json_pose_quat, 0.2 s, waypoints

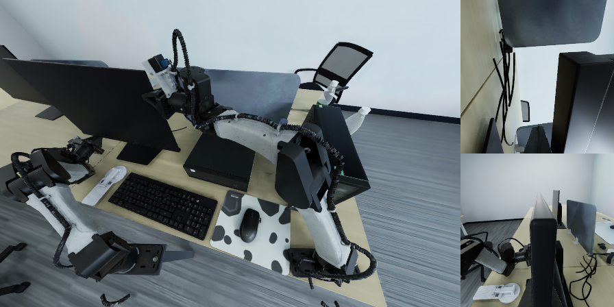R 400 232 341, 23 97 9, 97 -22 -8, 9. L 495 660 89, 97 -23 12, -12 2 99, 0. Camera 24 -37 543, 60 3 -80, 2 -100 -3
{"right": {"position": [0.400, 0.232, 0.341], "rotation": [0.480, -0.544, -0.398, -0.562], "gripper": 0.009}, "left": {"position": [0.495, 0.660, 0.089], "rotation": [0.586, 0.521, 0.408, 0.467], "gripper": 0.000}}

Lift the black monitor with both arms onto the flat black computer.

{"right": {"position": [0.393, 0.223, 0.369], "rotation": [0.481, -0.526, -0.399, -0.577], "gripper": 0.000}, "left": {"position": [0.492, 0.660, 0.122], "rotation": [0.580, 0.520, 0.381, 0.498]}}
